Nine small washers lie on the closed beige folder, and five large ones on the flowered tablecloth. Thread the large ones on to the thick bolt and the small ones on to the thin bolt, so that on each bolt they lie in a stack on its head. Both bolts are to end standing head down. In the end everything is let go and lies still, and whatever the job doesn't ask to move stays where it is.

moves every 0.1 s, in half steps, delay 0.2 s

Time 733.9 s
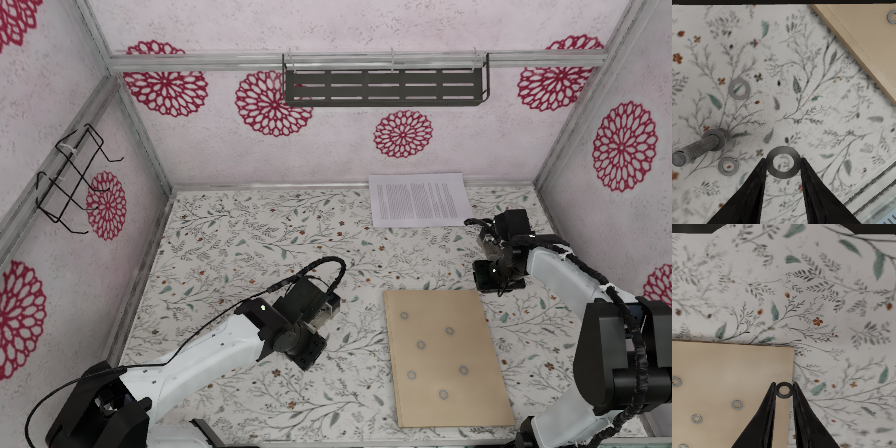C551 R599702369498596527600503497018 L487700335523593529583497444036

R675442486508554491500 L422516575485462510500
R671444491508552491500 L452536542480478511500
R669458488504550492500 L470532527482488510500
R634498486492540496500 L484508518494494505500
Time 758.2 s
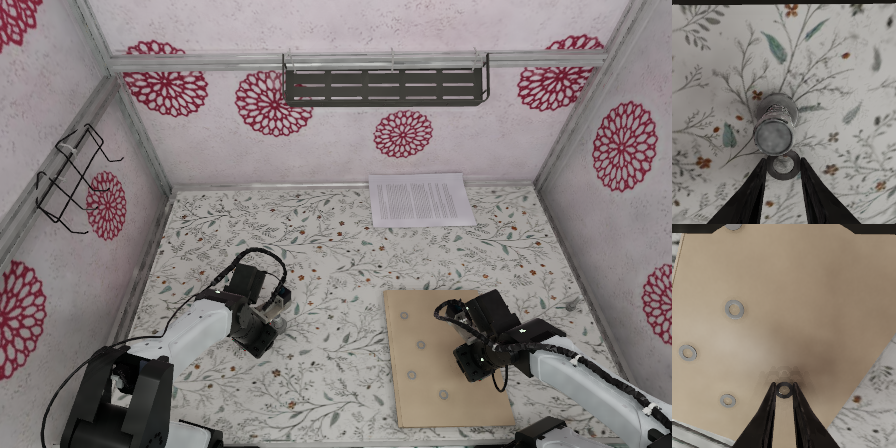C551 R576708332487596524592503538018 L465711340517597518581497442036

R643450579498568494500 L512432521507460496500
R646452580498566494500 L516464541509446495500
R652454575501562494500 L524500548503450497500
R656456574501560494500 L528522552498458501500
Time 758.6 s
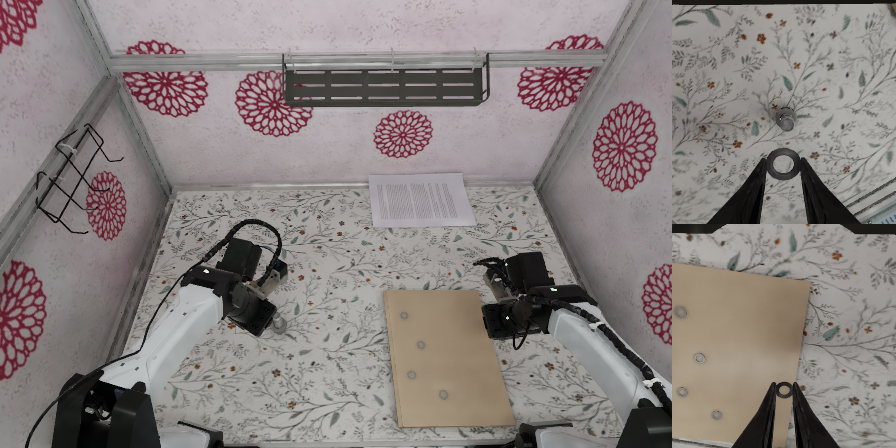C551 R596699346497596528600502503018 L467697343517595526588497453036

R663466563501556494500 L524530542495472504500
R666474558501554494500 L518526532495484507500
R668488543498552494500 L512506527501490504500
R665496538496550495500 L510492525505494503500
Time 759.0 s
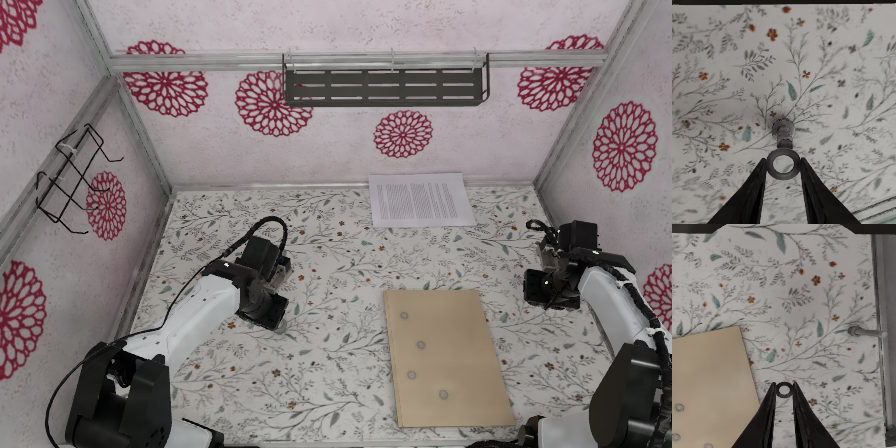C551 R621694358507596529596501472018 L471704347513597521594495467036

R634520522492540499500 L505492519505496503500
R606540509487532503500 L506492516505498503500
R564546496485520504500 L506492516505498503500
R543540496487514503500 L506492516505498503500
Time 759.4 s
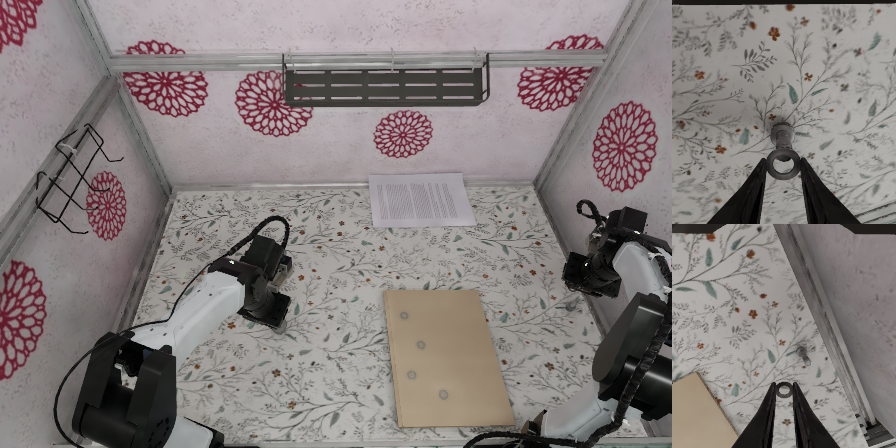C551 R643697364513596523588500452018 L471704348512597521595495469036

R527518496493510501500 L504492515505498503500
R523500499496508498500 L502494512
R520492499497508497500 L501496507
R519494498497508497500
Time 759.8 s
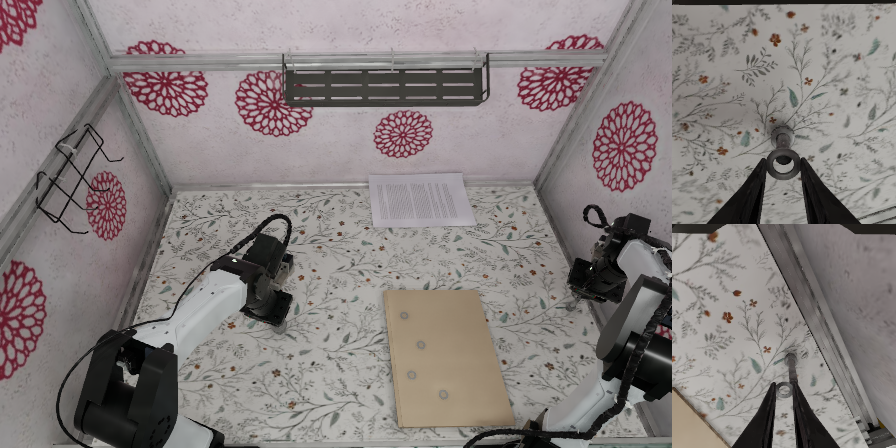C551 R646703363510598518586500450018 L472703349511597523595497469036

R516498494496508498500
R515500493496508498500
R513500494497506500500
R509500495
